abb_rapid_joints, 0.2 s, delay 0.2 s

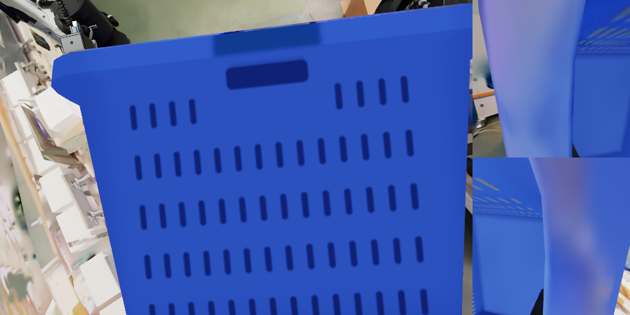R joints 54 72 60 23 43 -11, 319 -191 1288, 97 17 14, 17 -98 5, 10. L joints -41 58 51 17 -33 5, 318 274 1278, 98 -13 15, -13 -99 0, 10. Camera 460 15 1632, -21 -6 -98, 7 99 -7
T_ROB_R: MoveAbsJ [53.5,71.6,60.4,22.5,42.8,-10.5], vmax, fine, tool0;
T_ROB_R: g_MoveTo 10.1;
T_ROB_L: MoveAbsJ [-40.9,58.0,50.7,17.4,-33.3,5.3], vmax, fine, tool0;
T_ROB_L: g_MoveTo 9.7;

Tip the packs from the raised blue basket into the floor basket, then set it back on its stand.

T_ROB_R: MoveAbsJ [53.9,72.4,58.7,17.0,46.0,-7.7], vmax, fine, tool0;
T_ROB_R: g_MoveTo 0.0;
T_ROB_L: MoveAbsJ [-41.4,58.7,48.4,13.8,-37.1,1.7], vmax, fine, tool0;
T_ROB_L: g_MoveTo 0.0;
